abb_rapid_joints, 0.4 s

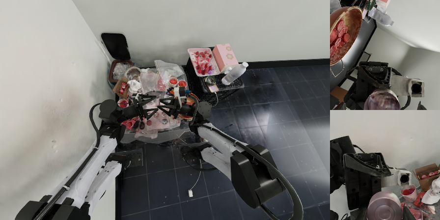R joints 14 79 22 64 -58 32, 270 -14 228, 30 95 8, 88 -24 -42, 37. L joints -14 70 30 31 59 -109, 272 14 227, 30 -95 -8, 44 7 89, 75. Camera 112 2 654, 28 -8 -96, -11 -99 5
T_ROB_R: MoveAbsJ [13.9,78.6,22.4,64.5,-57.8,32.4], vmax, fine, tool0;
T_ROB_R: g_MoveTo 37.0;
T_ROB_L: MoveAbsJ [-13.7,69.8,30.1,31.0,59.1,-108.8], vmax, fine, tool0;
T_ROB_L: g_MoveTo 75.0;

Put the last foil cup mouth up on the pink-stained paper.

T_ROB_R: g_MoveTo 31.6;
T_ROB_L: MoveAbsJ [-13.8,69.7,30.2,30.8,58.3,-109.3], vmax, fine, tool0;
T_ROB_L: g_MoveTo 34.9;
